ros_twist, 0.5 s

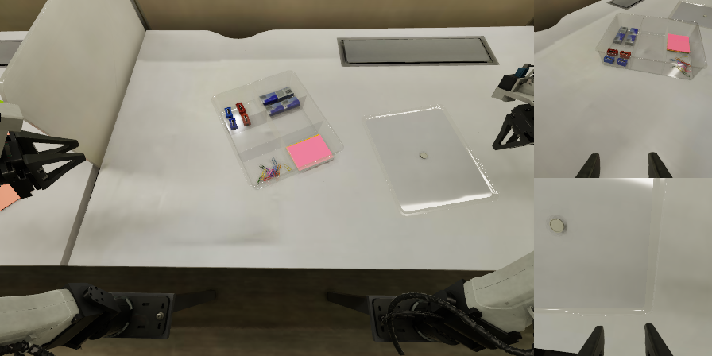R 337 -500 120, -3 4 -100, 17 -98 -5, 30. L 277 357 190, 55 -72 -42, -79 -61 2, 34. Camera 64 -2 552, 41 2 -91, 1 -100 -2

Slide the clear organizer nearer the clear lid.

right_twist: {linear: {x: 0.009, y: -0.004, z: -0.001}, angular: {x: -0.02, y: -0.02, z: 0.01}}
right_gripper: {position: 0.030}
left_twist: {linear: {x: 0.000, y: 0.000, z: 0.000}, angular: {x: 0.00, y: 0.00, z: 0.00}}
left_gripper: {position: 0.035}
